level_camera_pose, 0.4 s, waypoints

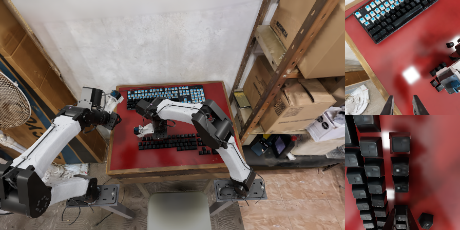R -69 836 418, -1 100 0, -8 0 100, 15. L -252 706 440, 28 84 46, 85 0 -53, 26. Camera 853, -1 84 54, 100 1 0
R483709354499600500492500600015 L437676360528584546585500447026

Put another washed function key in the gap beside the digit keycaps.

R483709354499600500492500600027 L437676360528584546585500447027
